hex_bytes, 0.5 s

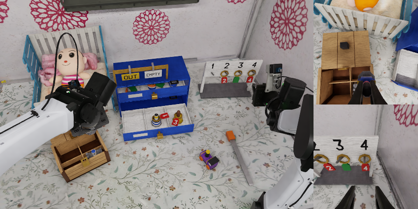R 369 617 624, -5 31 95, 100 0 5, 33. L -211 594 447, -27 81 51, 89 0 46, 13. Camera 745, 0 76 66, 100 0 0

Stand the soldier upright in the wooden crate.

800800800800800800A077C96E98208417EF7C7FFF
